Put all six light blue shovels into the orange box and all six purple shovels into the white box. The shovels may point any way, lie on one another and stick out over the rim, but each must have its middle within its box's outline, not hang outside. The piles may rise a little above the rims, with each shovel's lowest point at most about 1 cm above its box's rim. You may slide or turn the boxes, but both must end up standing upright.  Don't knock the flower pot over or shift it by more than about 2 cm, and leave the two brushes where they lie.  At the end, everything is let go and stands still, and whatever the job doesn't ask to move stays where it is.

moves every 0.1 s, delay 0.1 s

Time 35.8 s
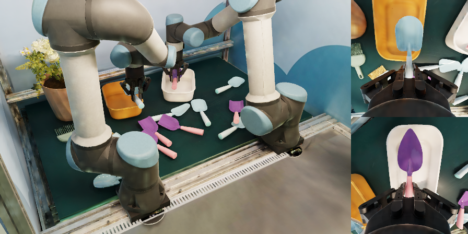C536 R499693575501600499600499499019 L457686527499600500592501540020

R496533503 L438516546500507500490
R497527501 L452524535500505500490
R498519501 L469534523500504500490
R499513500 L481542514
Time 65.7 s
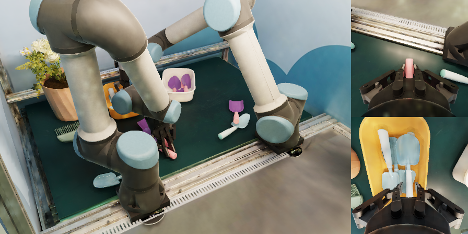C536 R450698542501600499595500533038 L496707465537586466432500427022

R532466495500504499508
R549470492499506498508
R575480489499509497500
R595487485498511496500
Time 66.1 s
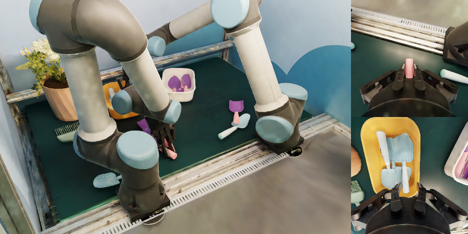C536 R456691541502600498595499530046 L496707465537586466432500427022

R610492483497512496500 L498494502
R618495481497513496500 L496487504
R623497480496514496500 L491469516500502500490
R624498479496515496500 L486452528500503500490
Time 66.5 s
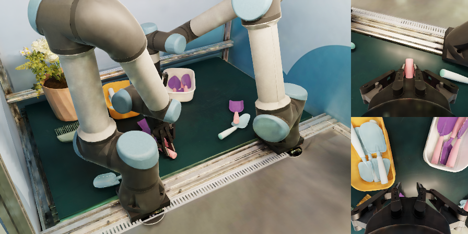C536 R481689537505600495598496521046 L495706465537586465432500427022

R625498479496515496500 L484441550500508500490
R626499479496515495500 L483434568500512500490
R626499478495515495500 L487444587500517499490
R626500478495515495500 L492455600500522499490
